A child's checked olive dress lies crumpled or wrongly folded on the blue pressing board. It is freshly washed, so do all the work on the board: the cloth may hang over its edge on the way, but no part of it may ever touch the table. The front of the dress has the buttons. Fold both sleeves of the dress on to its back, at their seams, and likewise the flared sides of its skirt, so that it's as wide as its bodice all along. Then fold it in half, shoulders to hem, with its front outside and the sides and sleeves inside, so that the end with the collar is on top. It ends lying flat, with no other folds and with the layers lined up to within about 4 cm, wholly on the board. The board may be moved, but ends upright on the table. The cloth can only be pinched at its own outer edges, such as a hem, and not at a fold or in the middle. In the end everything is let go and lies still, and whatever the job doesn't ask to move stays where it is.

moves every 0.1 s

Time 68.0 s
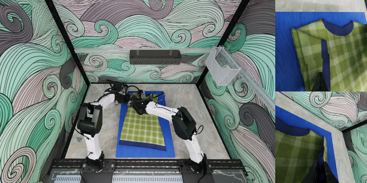C549 R529687389544543579574433495011 L488698392558575532581450469000

hold
hold
hold
R500501500500499500540
R500501500500499500540
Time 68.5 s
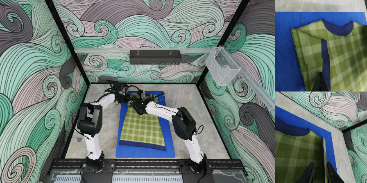C549 R529687388544543579574433495021 L488698392558575532581450469000

R500501500500499500534
R501503499499499500507
R501504499
R501505499
R501504499
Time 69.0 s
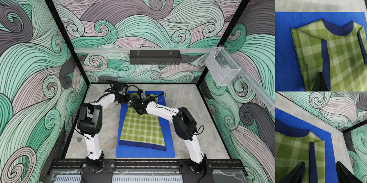C549 R529686389544542579574433495055 L488698392558575532581450469000

R501504499
R500498499 L500489500
R499491500 L500478499
R499480499 L500460499501501500514
R499469499499499501500 L501444500502502499506
